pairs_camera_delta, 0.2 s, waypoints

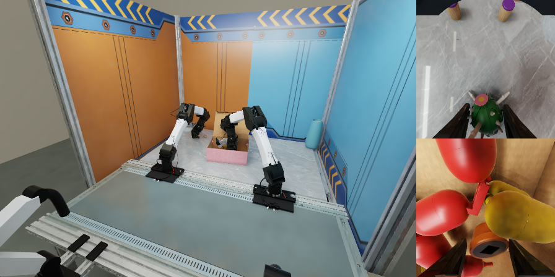R 179 89 1325, 18 85 49, 23 -52 82, 62. L -114 -26 1600, -39 69 61, 36 -50 79, 50. Camera 634, 0 -92 -39

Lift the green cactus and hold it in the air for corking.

R: position x=+0 y=-19 z=-9 rotation rx=-0.1 ry=+0.0 rz=+0.0 grip=+1 | L: position x=-1 y=-21 z=-12 grip=-43
